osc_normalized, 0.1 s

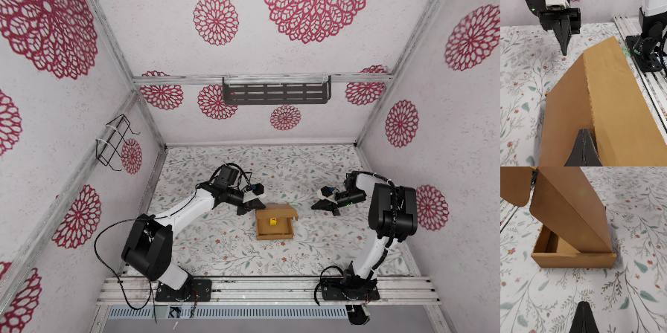R 287 -214 103, -4 88 -47, 100 4 -1, 0. L 254 8 178, -7 -86 -50, -100 9 -1, 0. Camera -126 41 891, 63 1 -78, -1 -100 -2

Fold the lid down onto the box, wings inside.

[0.000, 0.000, 0.000, 0.000, 0.000, 0.000, 1.00, -0.034, -0.001, -0.029, 0.000, 0.000, 0.000, 1.00]
